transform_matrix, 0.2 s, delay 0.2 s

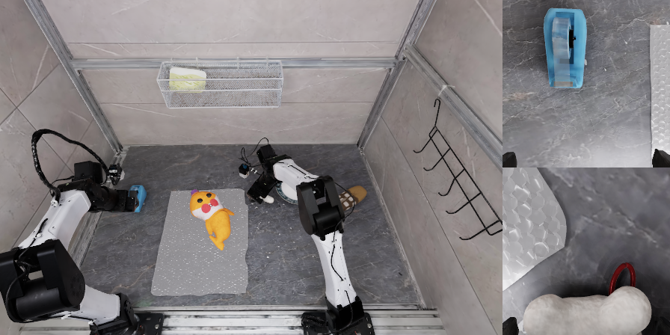R 472 -83 21, 19 30 -93, 85 -53 0, 93. L 342 382 140, 42 0 -91, 1 -100 1, 92. Camera -125 -56 881, 65 0 -76, 0 -100 0
right matrix: 0.496 0.848 0.187 0.472 0.792 -0.530 0.303 -0.083 0.356 -0.002 -0.934 0.021; gripper: 0.093
left matrix: 0.906 0.011 0.423 0.342 0.013 -1.000 -0.002 0.382 0.423 0.008 -0.906 0.140; gripper: 0.092

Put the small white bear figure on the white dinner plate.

right matrix: 0.496 0.849 0.181 0.470 0.789 -0.528 0.314 -0.082 0.362 -0.013 -0.932 0.018; gripper: 0.094
left matrix: 0.906 0.012 0.424 0.342 0.013 -1.000 0.000 0.382 0.424 0.006 -0.906 0.140; gripper: 0.093
